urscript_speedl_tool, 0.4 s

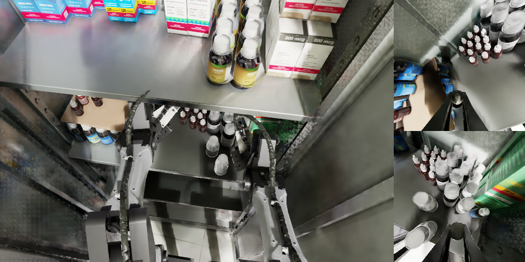R 146 711 357, -7 67 74, 94 -20 27, 23. L -118 686 445, 13 66 74, 68 48 -55, 19. Camera 843, 0 87 50, 100 0 0

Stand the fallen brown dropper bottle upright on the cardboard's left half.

speedl(in_tool([0.158, -0.117, -0.093, 0.64, 0.59, -0.19]), a=5) # right
rq_move(213) # right
speedl(in_tool([-0.055, -0.132, -0.034, 0.46, 0.10, -0.71]), a=5) # left
rq_move(224) # left
